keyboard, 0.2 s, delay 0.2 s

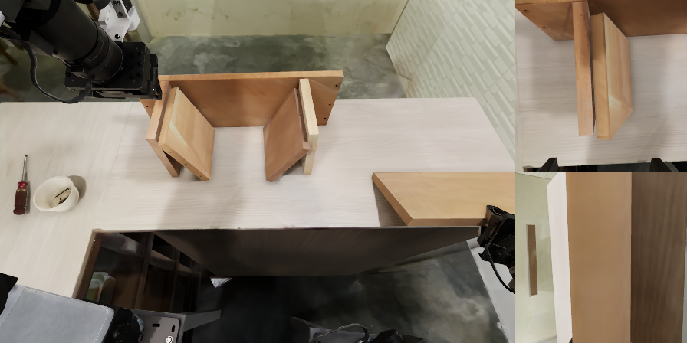R 480 487 162, 31 52 79, -1 84 -55, 23. L -200 290 309, 1 92 39, 100 1 -3, 59. Camera 578, -1 88 48, 100 1 0

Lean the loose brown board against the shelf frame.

R> w1 x23
